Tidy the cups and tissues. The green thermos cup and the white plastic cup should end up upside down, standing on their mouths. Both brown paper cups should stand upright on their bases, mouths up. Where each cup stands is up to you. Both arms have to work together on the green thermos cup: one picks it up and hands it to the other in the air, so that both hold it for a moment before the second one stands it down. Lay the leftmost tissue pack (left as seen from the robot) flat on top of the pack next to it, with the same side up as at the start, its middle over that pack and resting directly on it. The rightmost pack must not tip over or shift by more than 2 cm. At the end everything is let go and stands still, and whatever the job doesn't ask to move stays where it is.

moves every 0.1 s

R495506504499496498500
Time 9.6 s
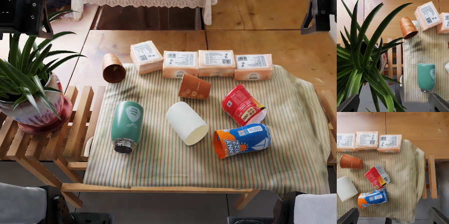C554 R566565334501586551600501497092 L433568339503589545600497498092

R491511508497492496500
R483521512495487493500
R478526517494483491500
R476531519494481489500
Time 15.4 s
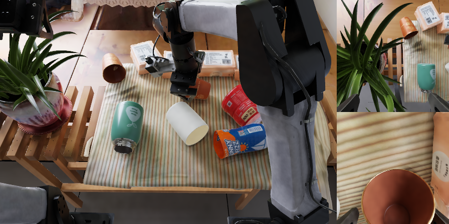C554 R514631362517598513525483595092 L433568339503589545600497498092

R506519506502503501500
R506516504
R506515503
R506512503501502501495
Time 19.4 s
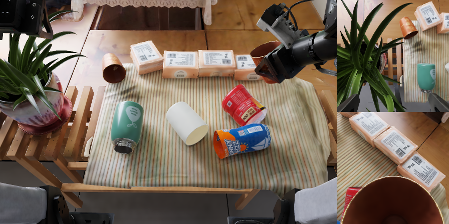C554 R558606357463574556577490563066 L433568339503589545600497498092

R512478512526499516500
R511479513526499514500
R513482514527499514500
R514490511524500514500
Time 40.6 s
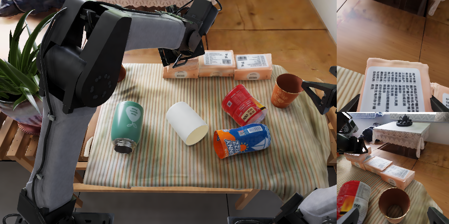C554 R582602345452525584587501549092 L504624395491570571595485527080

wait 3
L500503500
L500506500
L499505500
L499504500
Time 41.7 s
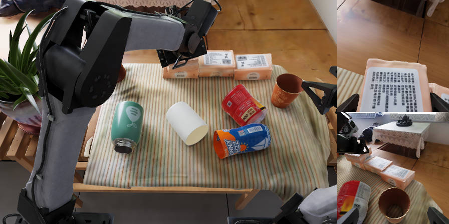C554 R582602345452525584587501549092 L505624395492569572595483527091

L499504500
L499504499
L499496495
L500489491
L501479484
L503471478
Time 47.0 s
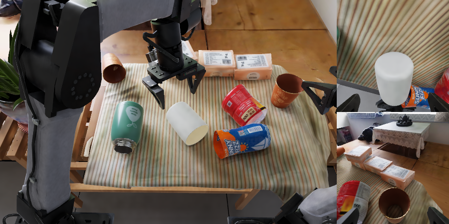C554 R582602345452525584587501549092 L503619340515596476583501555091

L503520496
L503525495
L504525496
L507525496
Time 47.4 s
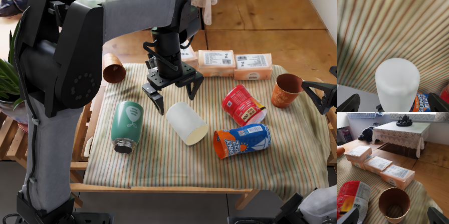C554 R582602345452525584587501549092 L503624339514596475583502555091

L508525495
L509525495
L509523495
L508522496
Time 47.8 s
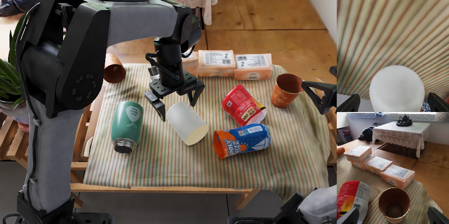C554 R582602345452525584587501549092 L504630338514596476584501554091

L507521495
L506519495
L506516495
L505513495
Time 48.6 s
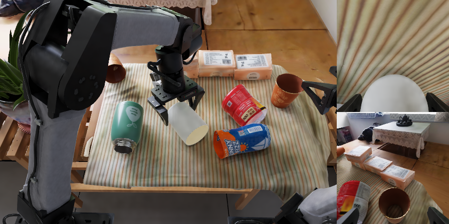C554 R582602345452525584587501549092 L505634338515596477584500554084

L503507495500499500494
L503505496500499500494
L502502498500499500494
L501500500500499500494
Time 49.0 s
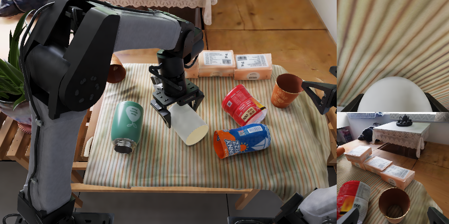C554 R582602345452525584587501549092 L506636337515596477583501555075

L500500500500499500494
L500500500500500500494
L500500500500500500494
L500500500500500500495
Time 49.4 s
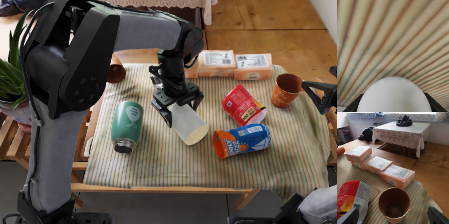C554 R582602345452525584587501549092 L506636337515596477583501556073

L500500500500500500495
L498489498500500500507
L495478496
L495462500503502501500
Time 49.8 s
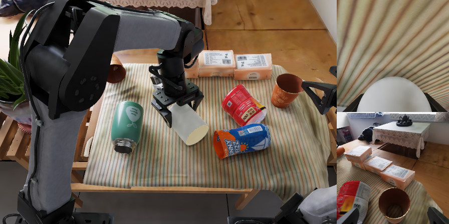C554 R582602345452525584587501549092 L505636336514596476583501556073

L494446504506504501500
L496430514514507502500
L497422521520510502500
L495422523524513504500
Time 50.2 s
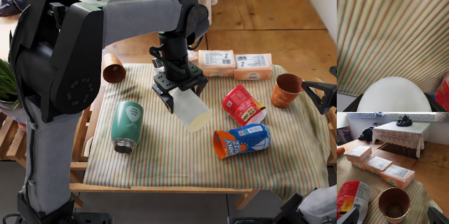C554 R582602345452525584587501549092 L507621341515598485585495552073

L493427523525515507500
L491432522525515509500
L491433523527515509500
L491437523528514510500
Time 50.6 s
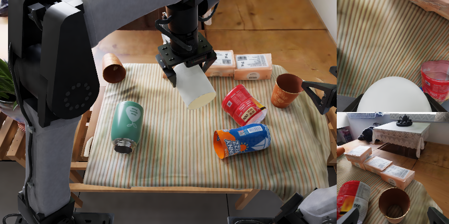C554 R582602345452525584587501549092 L509605348510599506591489540073

L492440523529513510500
L493443524530512510500
L493444525531511509500
L494444527533510509500
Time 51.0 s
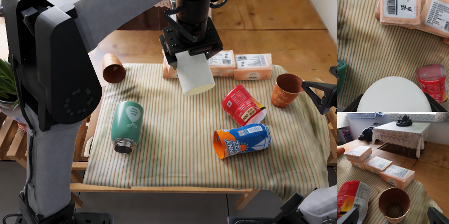C554 R582602345452525584587501549092 L510597352502597524596491526073

L496441530535510507500
L498441531537508506500
L499443531538507505500
L497450529538505506500
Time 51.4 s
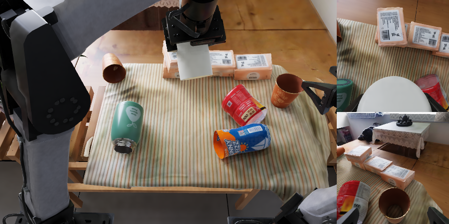C554 R582602345452525584587501549092 L510589357499588547599493515073

L497455529538503507500
L497464527539501506500
L496470525540499505500
L493483519539497503500
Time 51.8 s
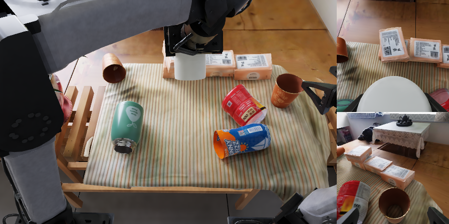C554 R582602345452525584587501549092 L509592360493574567600501509073

L493488516539496501500
L495484516535495498500
L497483514534494496500
L498483513534493495500
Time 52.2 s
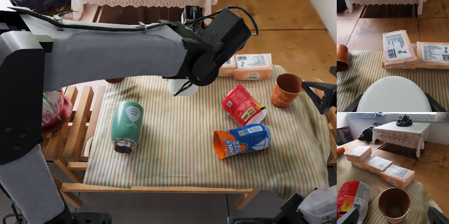C554 R582602345452525584587501549092 L507604360489558580599506509073

L495488508533492495500
L495492506531492495500
L497494507530492494500
L499490508525492494500
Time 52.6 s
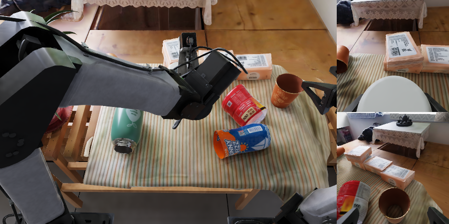C554 R582602345452525584587501549092 L505612358487542590599505512073

L501496508520493495500
L501497508517493496500
L500499507514494496500
L499495506512494497500
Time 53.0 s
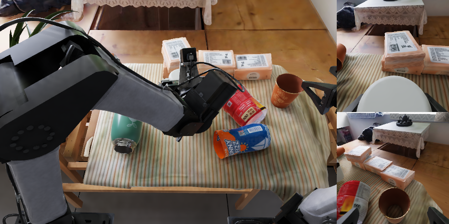C554 R582602345452525584587501549092 L505617359486535593599502514073

L499493505510495497500
L498491505509495497500
L497494504508495498500
L496496503507495499500
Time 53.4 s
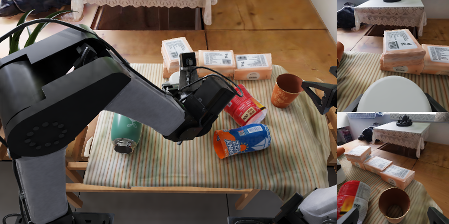C554 R582602345452525584587501549092 L506620359486533593599500514073

L496496503507495499500
L497495503507496499500
L497497503507496499500
L496498503506496500500
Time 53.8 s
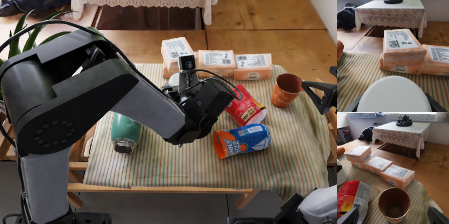C554 R582602345452525584587501549092 L506621360486531594599498516073

L496498502505497501500
L496498502504497502500
L496498502503497502500
L496498502503497503500
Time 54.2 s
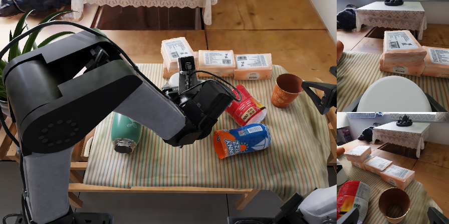C554 R582602345452525584587501549092 L506621360486529595599497516073

L496498501502497503500
L496498501502497503500
L496498501502498502500
L497498502502498502500
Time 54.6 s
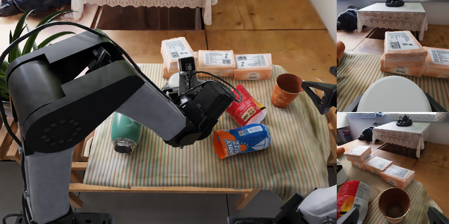C554 R582602345452525584587501549092 L505621360484528595599497517073

L497498501
L498498501
L499498501
L499498501
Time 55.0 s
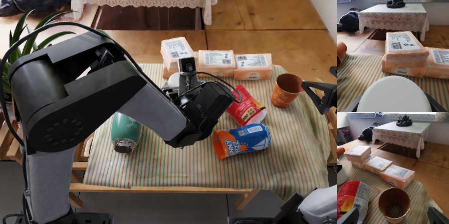C554 R582602345452525584587501549092 L505621360483527595598499518073

L499498501
L500498501
L500498501
L500498500
L500498500
L500498500
L500498501
L500498501
L500498500
L501498500
L500498500
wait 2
L500502500
L500506500
L500506500
L500506500
L500506500500500500519
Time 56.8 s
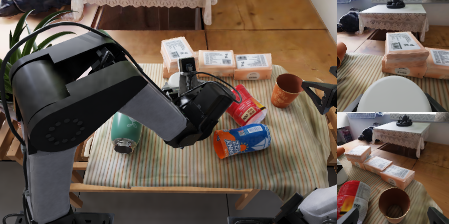C554 R582602345452525584587501549092 L505621360483527595598498518076

L499506500499500500519
L499505500499500501512
L500504499
L500503499
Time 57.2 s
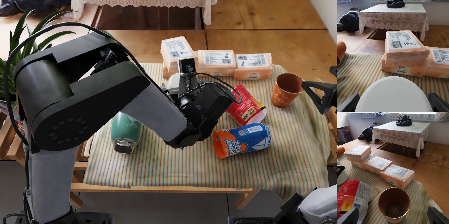C554 R582602345452525584587501549092 L505622360483527595598499518091

L500503499
L499497493
L500492486
L500486475
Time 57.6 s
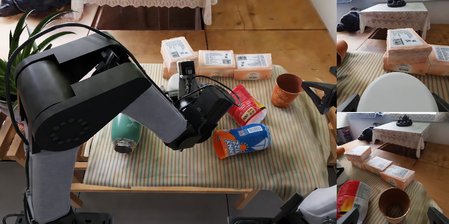C554 R582602345452525584587501549092 L504623359482527595598500518091

L502477467
L500469463499500498500
L496467463497500497500
L485470464491500498500
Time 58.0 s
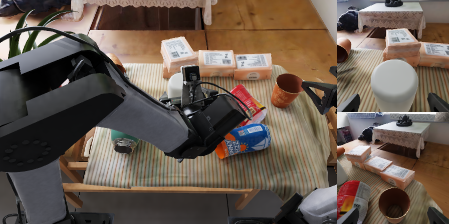C554 R582602345452525584587501549092 L506617348486529594599499515091

L477474464485501500500
L468477466480503500500
L465482466475505499500
L473491474479505500500
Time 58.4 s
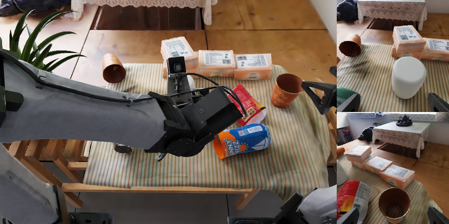C554 R582602345452525584587501549092 L499608339489543590599497513091

L470500473477505501500
L466507470474507503500
L459508467471507502500
L455507466470507500500
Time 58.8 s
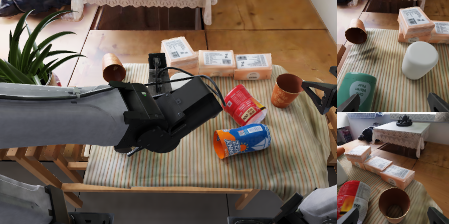C554 R582602345452525584587501549092 L491608332494560580600498509091

L458514465470508501500
L462520466471509502500
L470521468475510503500
L475517474479509502500
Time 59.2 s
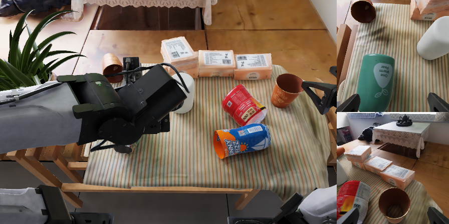C554 R582602345452525584587501549092 L480613325497577564600499506091

L479513479482508501500
L481509484485507500500
L485507486488507500500
L488505486490507500500
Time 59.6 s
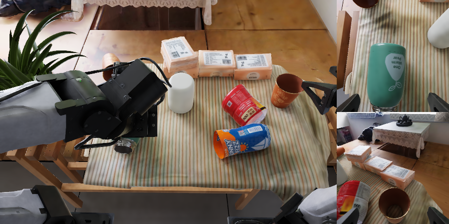C554 R582602345452525584587501549092 L474616323498584555600500503091

L490504487491507499500
L490503488492506499500
L490503488492505499500
L491503488492505499500
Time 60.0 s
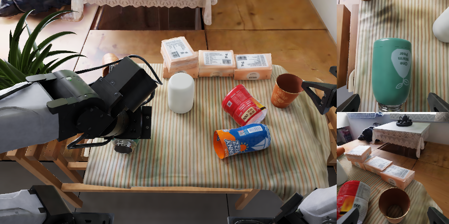C554 R582602345452525584587501549092 L471617322499586550600500501091

L493501489493505499500
L496500490495504499500
L498498490496504499500
L499498491497503498500
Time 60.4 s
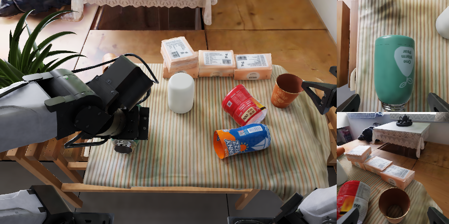C554 R582602345452525584587501549092 L470618321500588548600500500091

L499498491497503498500
L499498492497503498500
L498498493498502499500
L498500495
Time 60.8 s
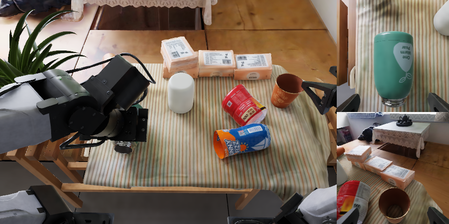C554 R582602345452525584587501549092 L470617320502588547600499498091

L499500497
hold
hold
hold
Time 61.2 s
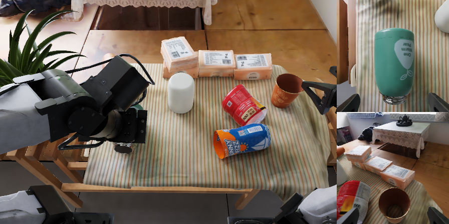C554 R582602345452525584587501549092 L470618319502589546600499498091

hold
L501506505
L502513508
L502519511
L505522515
L507521517
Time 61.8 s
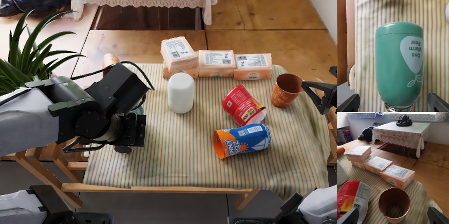C554 R582602345452525584587501549092 L468624320499590544600502498091

L508519519503500497500
L509517519503501497500
L509516519503501497500
L509515517503501497500
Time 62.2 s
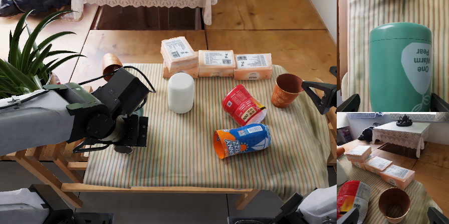C554 R582602345452525584587501549092 L468630323499590543600501498091

L508514516503501497500
L507511515503500497500
L507509514503500497500
L507507512503500497500
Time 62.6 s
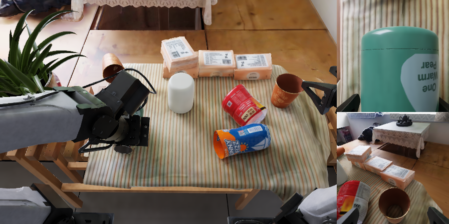C554 R582602345452525584587501549092 L469634325500590544600501498091

L506506510503500498500
L505504508502500498495
L504503507502500498495
L503502506502500498490
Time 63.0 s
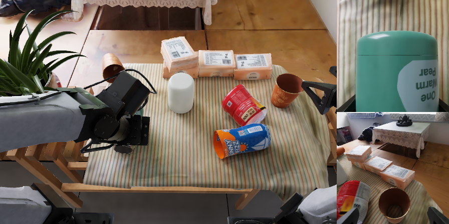C554 R582602345452525584587501549092 L469635326501590544600500498085

L503502505502500499490
L503502505502500499490
L503502505501500499490
L503501505501500499490
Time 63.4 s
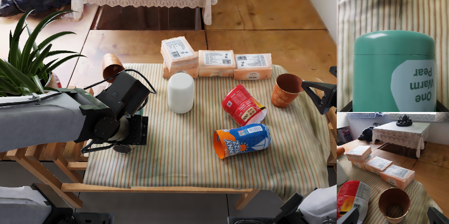C554 R582602345452525584587501549092 L470635326502589545600499498078

L502501504501500499495
L501501502500500500495
L499492499500500500495
L498482496500500500505
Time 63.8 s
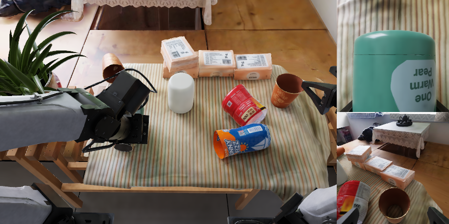C554 R582602345452525584587501549092 L470635327502589546600499498078

L500467497501503499500
L503453499502505498500
L506455504504505497500
L510450508506508496500
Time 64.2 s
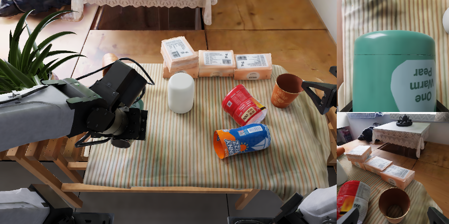C554 R582602345452525584587501549092 L471627327505589546600498494078

L511451507506511496500
L510455506506510496500
R489500499496497501500 L514448510509514494500
R478500498493494502500 L515445510510518493500
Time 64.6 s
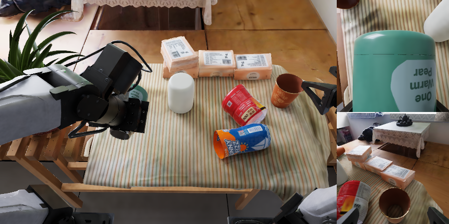C554 R581602344451525583587503550092 L473618328512587547598496483078

R480500498493495502500 L513453509509515493500
R472495500491492501500 L515452509510516492500
R466491501489491501500 L516453509511518492500
R468491501489491501500 L515456508510516492500
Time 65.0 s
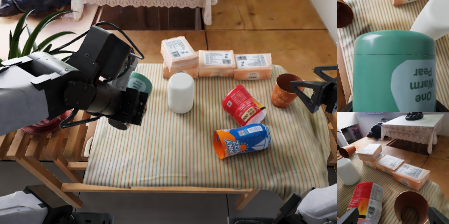C554 R572602344443530577582510557092 L475611330521585548595493470078

R464491500488491502500 L516454510512517491500
R462492499485491503500 L518453510513518490500
R463492499485491503500 L517455510513517490500
R461490500484491503500 L519452511514519489500
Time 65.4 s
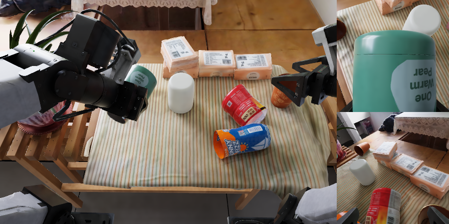C554 R561600345435536567575516564092 L476608331530583547591491458078

R461490499483491504500 L521451513516520488500
R463491499484492504500 L521451513516519488500
R462491498483492504500 L522452514517520487500
R461492498482492504500 L523452514517521487500
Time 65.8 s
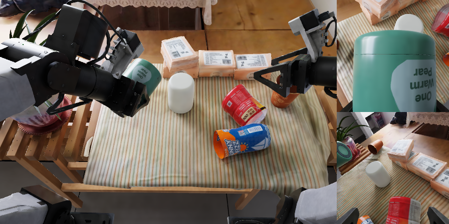C554 R547596345426542553566528570092 L478603332542579545582488444078

R464492499483492504500 L522454514517519487500
R463493500482492504500 L523456515517521487500
R463496500480492505500 L523459515517522487500
R465499500481492504500 L522461515516520487500
